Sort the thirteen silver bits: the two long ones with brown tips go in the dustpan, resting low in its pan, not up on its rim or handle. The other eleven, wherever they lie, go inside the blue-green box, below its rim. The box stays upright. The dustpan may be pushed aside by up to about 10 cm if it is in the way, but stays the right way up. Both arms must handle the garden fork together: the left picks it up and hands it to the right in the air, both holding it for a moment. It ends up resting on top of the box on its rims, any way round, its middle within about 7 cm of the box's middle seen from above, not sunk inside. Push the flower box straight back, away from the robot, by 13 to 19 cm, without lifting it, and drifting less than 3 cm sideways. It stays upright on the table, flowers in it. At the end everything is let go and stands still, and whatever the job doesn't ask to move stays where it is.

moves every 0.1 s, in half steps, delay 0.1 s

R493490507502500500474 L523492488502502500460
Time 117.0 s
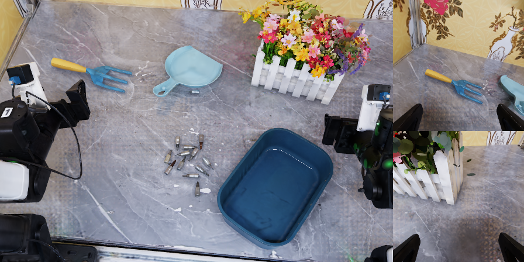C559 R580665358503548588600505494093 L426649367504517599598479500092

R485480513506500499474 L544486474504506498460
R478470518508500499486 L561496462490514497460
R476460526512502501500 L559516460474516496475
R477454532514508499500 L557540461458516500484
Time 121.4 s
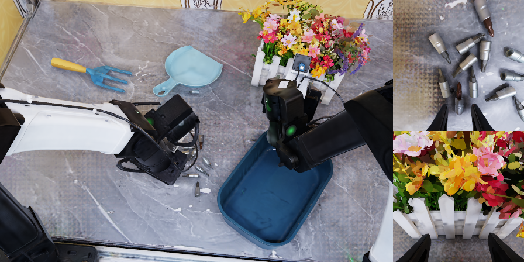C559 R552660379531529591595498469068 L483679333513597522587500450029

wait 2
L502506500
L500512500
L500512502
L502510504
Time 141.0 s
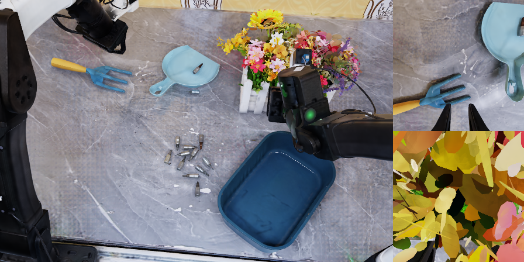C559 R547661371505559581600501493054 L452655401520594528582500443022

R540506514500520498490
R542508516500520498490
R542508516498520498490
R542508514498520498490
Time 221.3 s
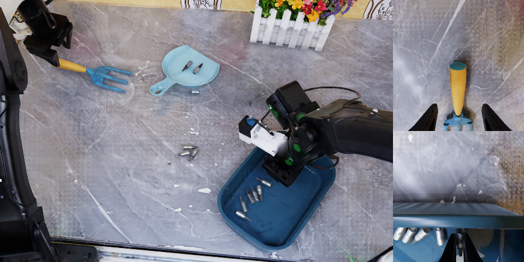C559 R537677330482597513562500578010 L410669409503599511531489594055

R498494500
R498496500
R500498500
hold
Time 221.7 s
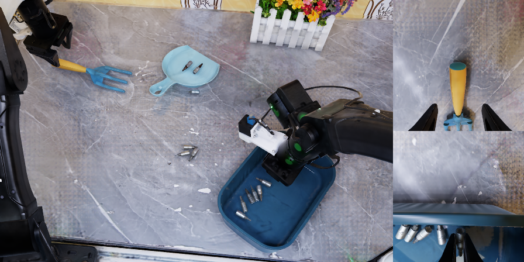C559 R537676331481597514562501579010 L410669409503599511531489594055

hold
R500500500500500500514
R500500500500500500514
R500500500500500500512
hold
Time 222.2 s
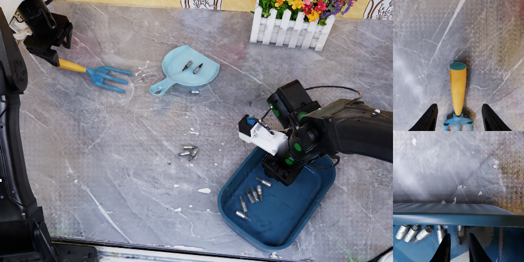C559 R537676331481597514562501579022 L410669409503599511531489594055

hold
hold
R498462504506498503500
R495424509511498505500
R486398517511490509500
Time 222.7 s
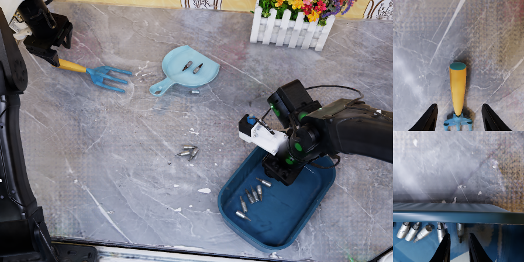C559 R537674330481597515562500579022 L410669409503599511531489594055

R477390530507482509500
R464418542501478508500
R458450542496476504500
R450486547492474503500
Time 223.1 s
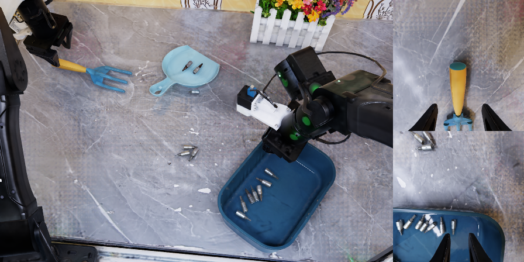C559 R533657337473594522556497583022 L410669409503599511531489594055

R449506551492474503500
R443512558496474504500
R439510562499474506500
R436510566501474508500
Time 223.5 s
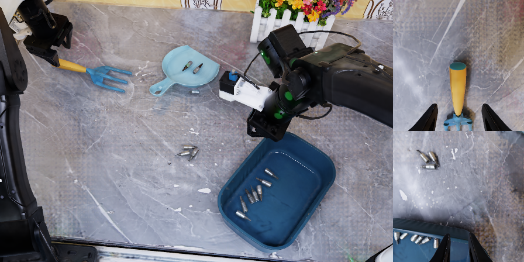C559 R525657346469594516546500589022 L410669409503599511531489594055

R432512569503472510500
R432514567503472510500
R432516569503474510500
R432514569503474512500
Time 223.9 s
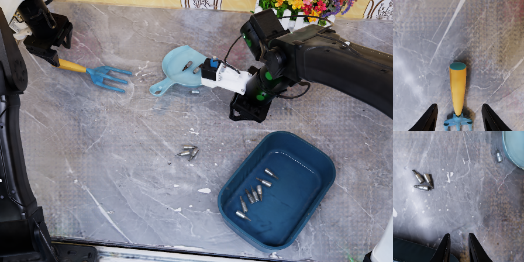C559 R516659357464592514536500593022 L410669409503599511531489594055

R432516567503474512500
R434520562503474510500
R435524560501472510500
R437528558501472510500
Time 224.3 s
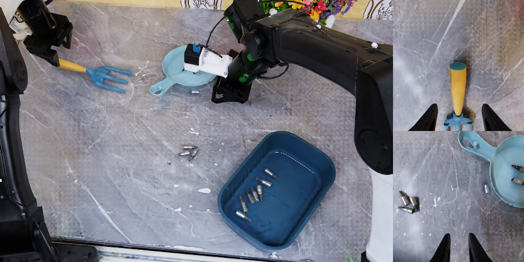C559 R508660368458590513526498596022 L410669409503599511531489594055

R437530554501474508500
R457528530497480506500
R467542517494484503500
R474554504490486501500
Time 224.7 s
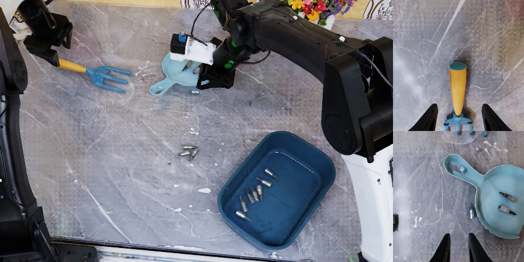C559 R499662379452587512515495599022 L410669409503599511531489594055

R475560508490486501500
R480564502490490499500
R487556493490492499500
R491546491492494499500
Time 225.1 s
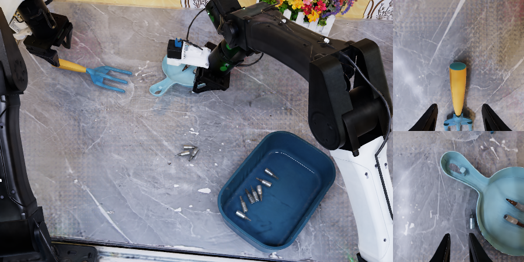C559 R497668381452587508511497599022 L410669409503599511531489594055

R491540491492496501500
R491546491492496501500
R493550491492498499500
R495556490490498499500
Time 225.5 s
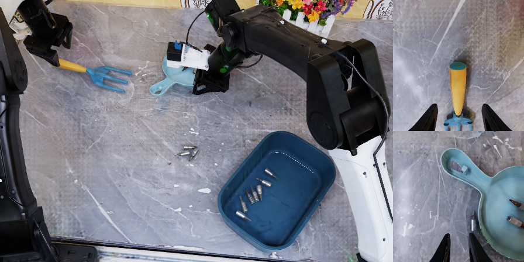C559 R497670381451587507510497600022 L410669409503599511531489594055

R495558488490498497500
R495552488490498499500
R495546488492498499500
R495540488492498499500
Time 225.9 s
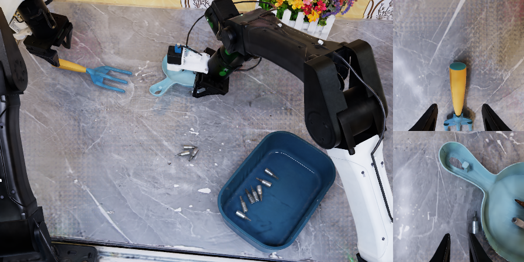C559 R497672381452587506510498600022 L410669409503599511531489594055

R495536490492498499500
R493534491492498499500
R493534491492498499500
R493530491494498499500
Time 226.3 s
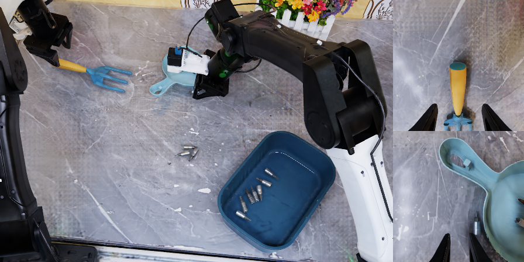C559 R497674380452588505509500600022 L410669409503599511531489594055

R493516495
R494500499
R494492499
R496494500
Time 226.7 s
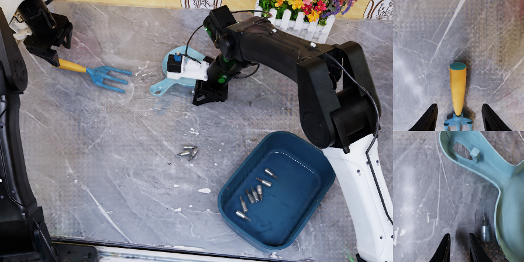C559 R497678379453588502509502600022 L410669409503599511531489594055

R498494502
R498494502
R500494502
R500494502
R500494502
R500494502
R500494502
R501494514
R502492524
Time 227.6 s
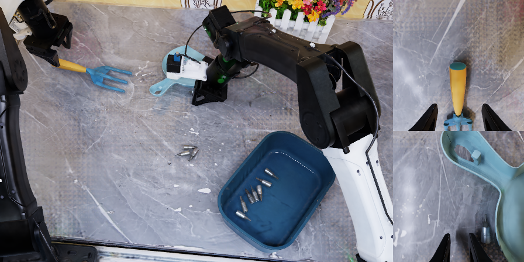C559 R496678379452588502509502600022 L410669409503599511531489594055

R505494534
R513510529
R518526522491500495500
R526530522487502495500
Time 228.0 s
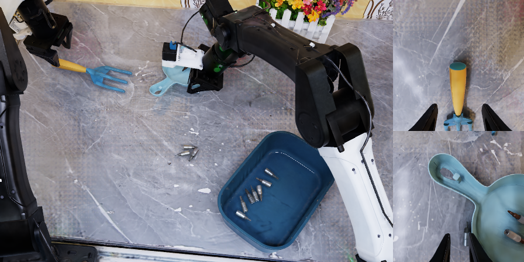C559 R493673385450586506507497600022 L410669409503599511531489594055

R528528523489502495500
R526522524489502495500
R523522510489502495500
R520522496489500495500
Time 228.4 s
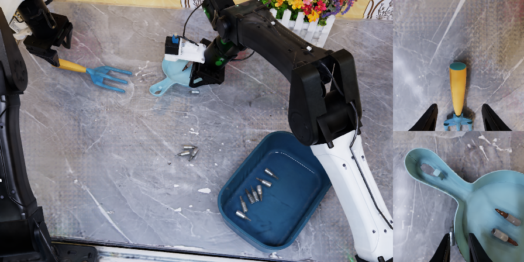C559 R494674391450586507508497600022 L410669409503599511531489594055

R520530476487500495500
R516532474489500495500
R516530474492502497500
R509508487
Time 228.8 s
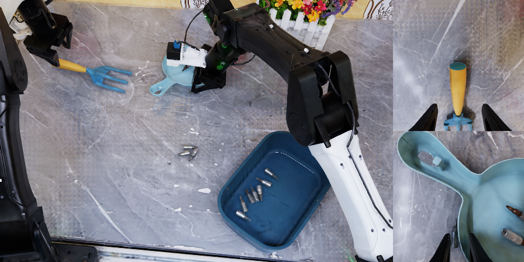C559 R496679388452588501507502600022 L410669409503599511531489594055

R508494497
R508494499
R508498499
R508502499
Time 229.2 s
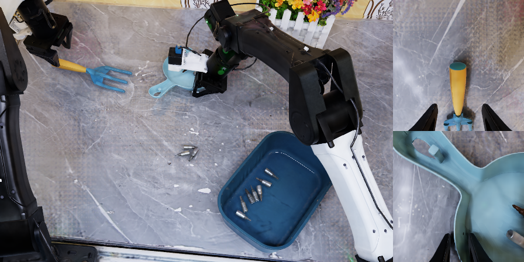C559 R496680387451587502507502600022 L410669409503599511531489594055

R510502499
R510502499
R512502497
R512502497
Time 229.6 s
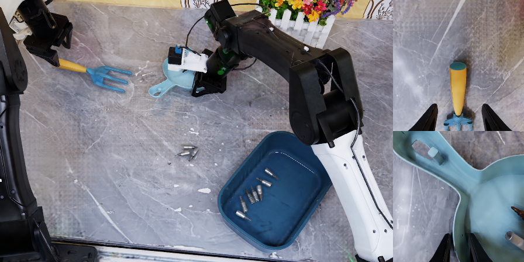C559 R496680388451587503507501600022 L410669409503599511531489594055

R512502497
R512502497
R512502497
R510502495
R510502495
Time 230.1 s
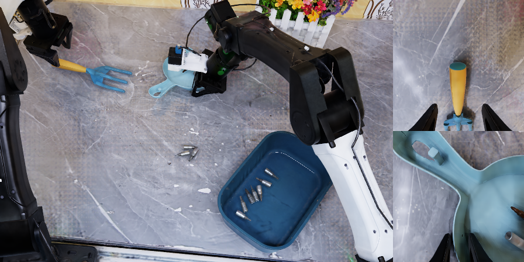C559 R496680388450587503507500600022 L410669409503599511531489594055

R508500497
R506500497
R504502498
R504502498
R504500500
R504500500
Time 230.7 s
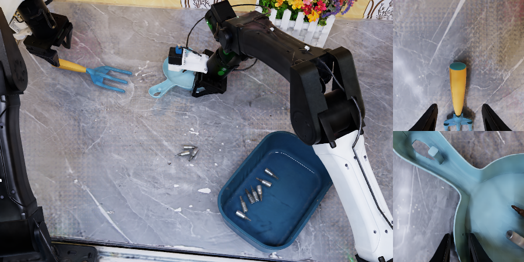C559 R496680388451587503508501600022 L410669409503599511531489594055

hold
hold
hold
hold
R500492500
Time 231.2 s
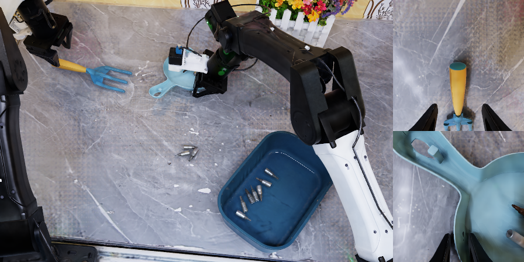C559 R497680387451587503508501600022 L410669409503599511531489594055

R500484500
R498482502
R494480505
R493480507
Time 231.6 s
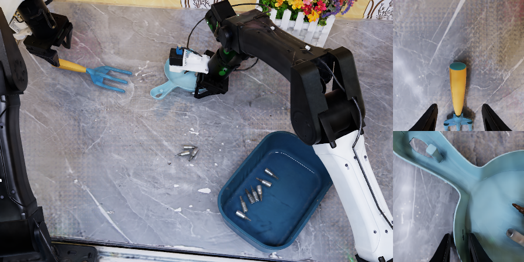C559 R498680386454589501508503600022 L410669409503599511531489594055

R489482511505498506500
R487482513507498507500
R487484513507498507500
R487488513507498507500
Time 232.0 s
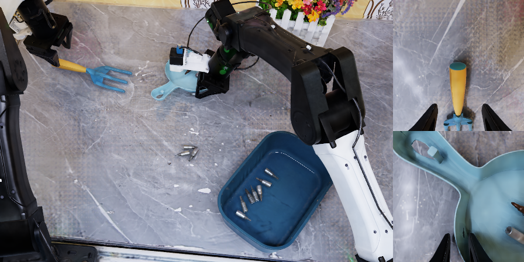C559 R498679386455589500509504600022 L410669409503599511531489594055

R487490511507498507500
R489490511507498507500
R489490509505498506500
R490492505503498506500
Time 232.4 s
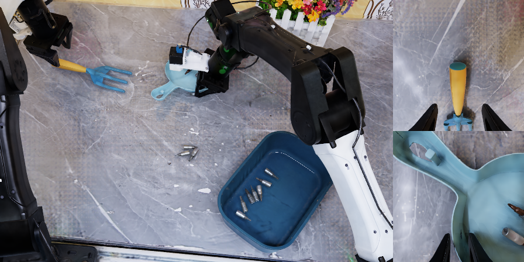C559 R498679386454589502509503600022 L410669409503599511531489594055

R494494501
R496498498
hold
hold
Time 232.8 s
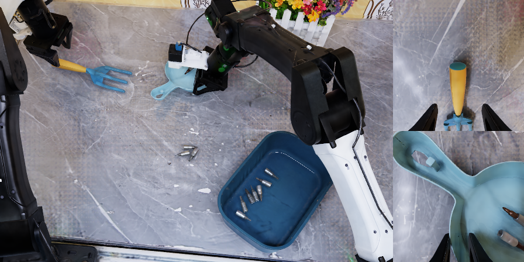C559 R497678387452588503508501600022 L410669409503599511531489594055

hold
hold
hold
R502504498
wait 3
R503502508
R503502516
R505504528
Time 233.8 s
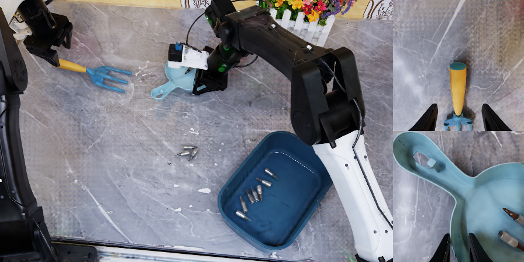C559 R496677388451587503508501600022 L410669409503599511531489594055

R507520533
R515542527491502495500
R519554514487502493500
R520552502485500491500
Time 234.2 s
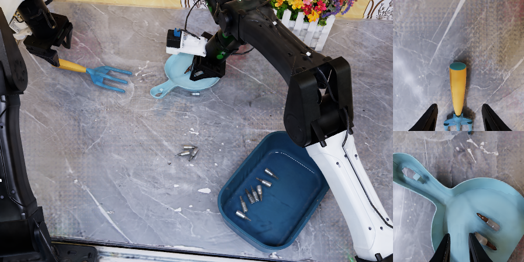C559 R495673395449586508508495600022 L410669409503599511531489594055

R517544492485500491500
R515536493489502495500
R514532495492502497500
R512532497494502497500
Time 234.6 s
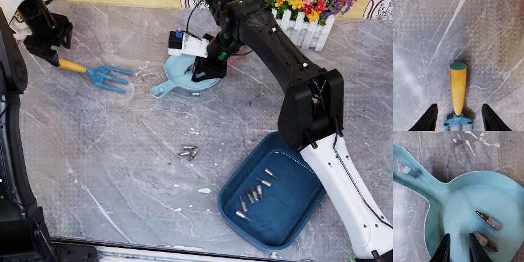C559 R496675396450586506508497600022 L410669409503599511531489594055

R512532497494502497500
R510532497494502497500
R510532497494502497500
R510532499494502497500
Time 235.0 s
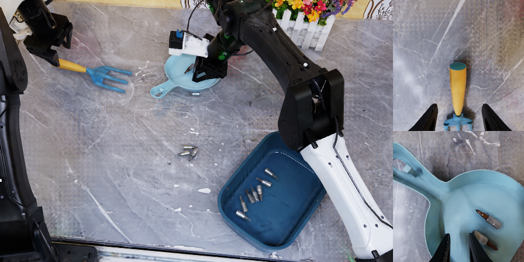C559 R496675396450586506508498600022 L410669409503599511531489594055

R508530497494500497500
R508522497
R502506500
R500496502
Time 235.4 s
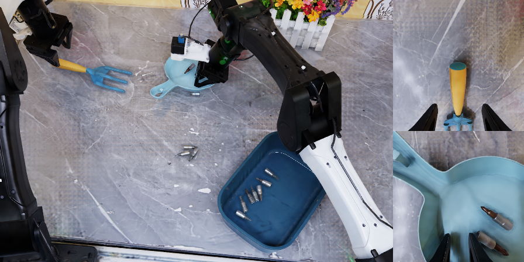C559 R498680395451587504509501600022 L410669409503599511531489594055

R498496502
R498496502
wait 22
R497468506506500503500
R495438511511500505500
R493400515519500508500
R492364519523500510500
R492334517529500513500
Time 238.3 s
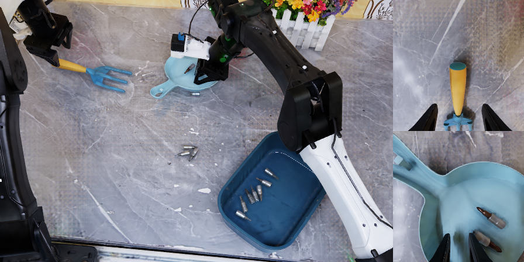C559 R497676396450586506509498600022 L410669409503599511531489594055

R493320515531500513500
R497358508525500512500
R498402504517500506500
R500450502508500503500
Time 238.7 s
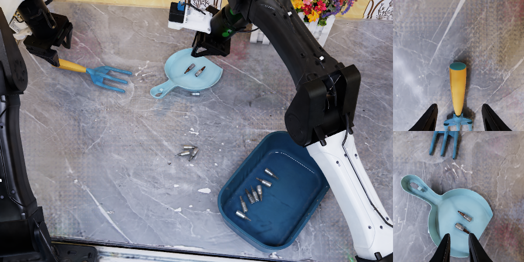C559 R496654399445581518509484598022 L410669409503599511531489594055

R500478500
R502482500
R500482500
R500482500
R502482500
R502482500
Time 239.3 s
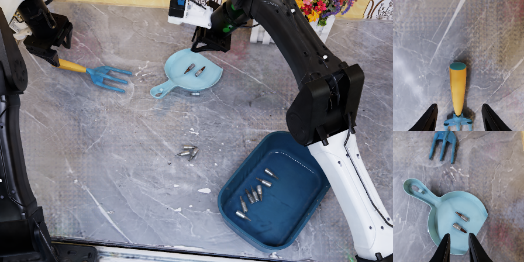C559 R496652399444581519509483598022 L410669409503599511531489594055

R500484500
R500488502
R500494502
hold
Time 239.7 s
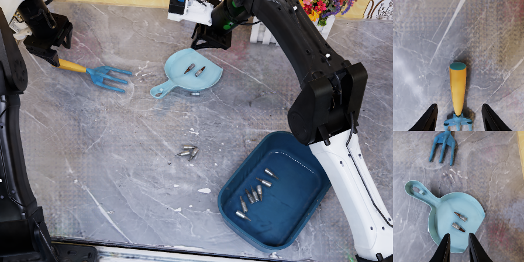C559 R496649399444580521509481598022 L410669409503599511531489594055

R502506500
R500504500
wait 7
R500502502498506498500
R502502502496510498500
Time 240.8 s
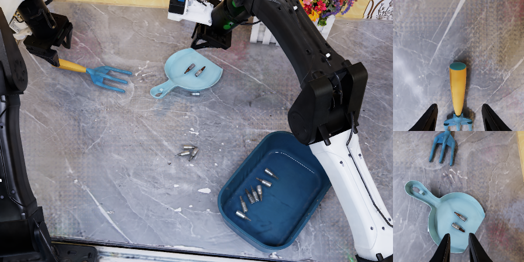C559 R496649399444580521509481598022 L410669409503599511531489594055

R504502504494518499500
R506500503492524499500
R508500501490530499500
R510500497488536501500
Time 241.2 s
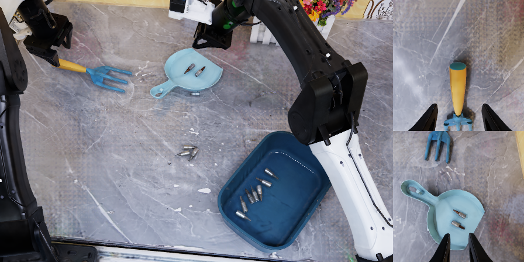C559 R497650400446581523516484597022 L410669409503599511531489594055

R511500491488542501500
R512514483486544503500
R521556466476548498500
R526574457476550498500
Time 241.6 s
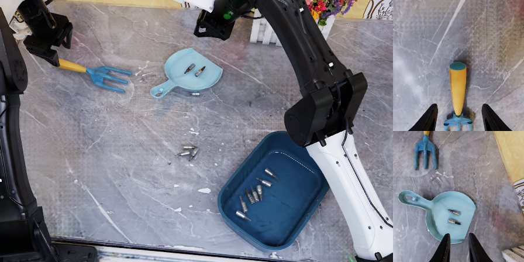C559 R499643401450581531534485593022 L410669409503599511531489594055

R532570455482554502500
R537568448489554507500
R541566442497556510500
R546566433503556514500
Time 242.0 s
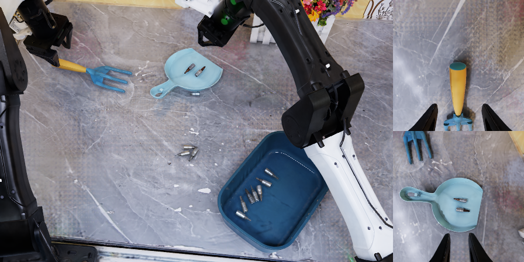C559 R502646397460587528551496586022 L410669409503599511531489594055

R551568423507560515500
R554568415512560519500
R556568410518560520500
R558566410524556524500
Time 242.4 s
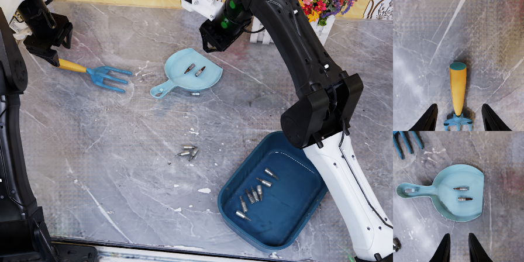C559 R505649394468591525563501577022 L410669409503599511531489594055

R558566408528554525500
R556564412532550525500
R552562415535546527500
R548560417539542527500
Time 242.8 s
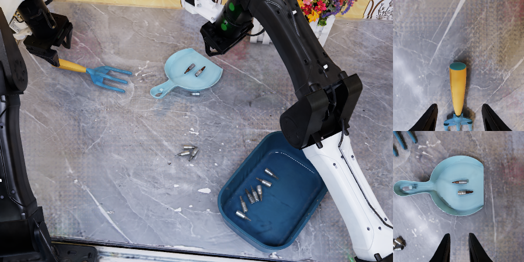C559 R506650393472593523569503572022 L410669409503599511531489594055

R547556421541538528500
R545556425543536528500
R543554428545534530500
R544552430547532530500
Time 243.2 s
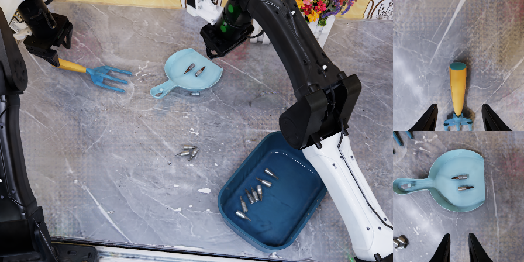C559 R507651391474594522572504570022 L410669409503599511531489594055

R544548430547532530500
R544538432549532532500
R544530432551532531500
R544526434553532533500
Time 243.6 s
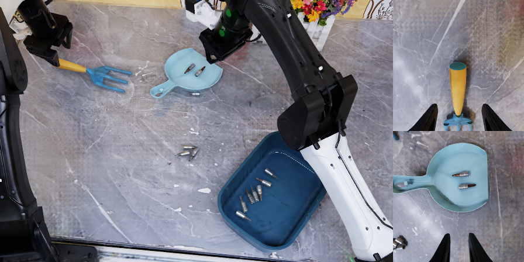C559 R507654391476595519572504569022 L410669409503599511531489594055

R544526434553532533500
R544526434553532533500
R544526434553532533500
R544526434553532533500
R544526434553532533500
R544526434553534533500
R544526434551534533500
R544526434551534533500
R497482506504500504500
R495474511506498503500
R493468513507498505500
R495462511504498504500
R495462509504498504500
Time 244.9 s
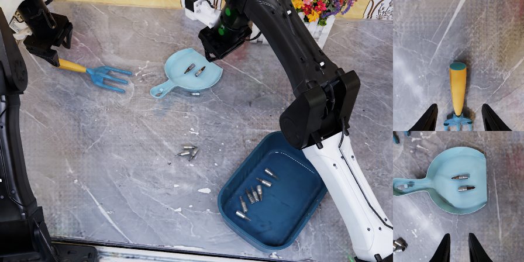C559 R506653392475594521572504570022 L410669409503599511531489594055

R498474504
R502512496494498499500
R507542487485498493500
R509542485487498495500
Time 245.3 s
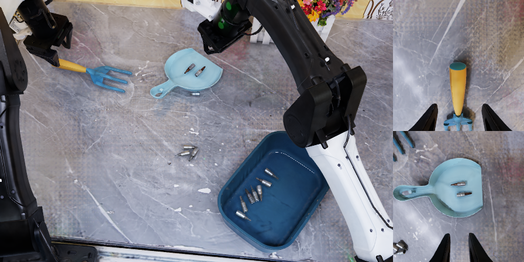C559 R505650394473593525572502570022 L410669409503599511531489594055

R510534483492500499500
R512532479498504502500
R514514477509506507500
R504476498532512519500
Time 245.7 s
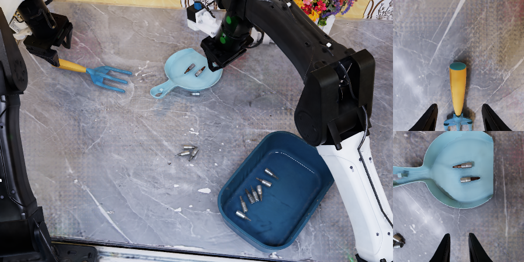C559 R508658388478596515572505569022 L410669409503599511531489594055

R502472502540516524500
R509486491538520523500
R511496489536520523500
R506520497532518519500
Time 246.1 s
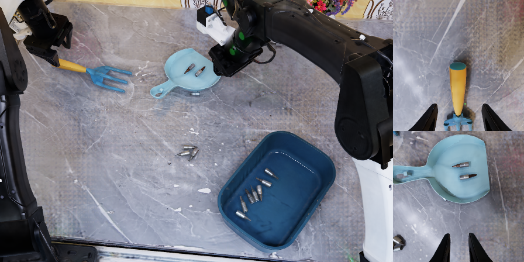C559 R511656384471591531576502565022 L410669409503599511531489594055

R502538502528516517500
R495562513519512512500
R495574513513510507500
R495558513509506505500
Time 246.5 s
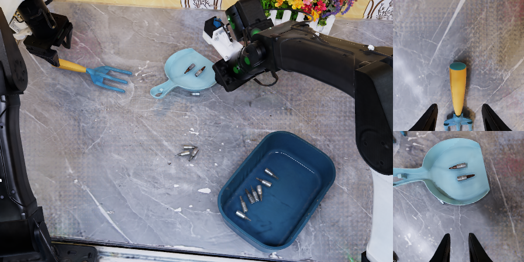C559 R511661383467584542579501561022 L410669409503599511531489594055

R497570508504506502500
R502586498
R507596491492504497500
R509594485491504495500
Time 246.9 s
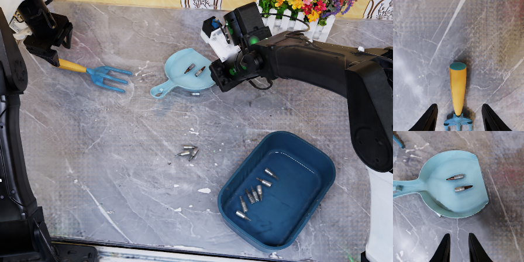C559 R509664387464580548580499560022 L410669409503599511531489594055

R511578485491504495500
R510568483492504497500
R510566483492504497500
R510570481491504495500
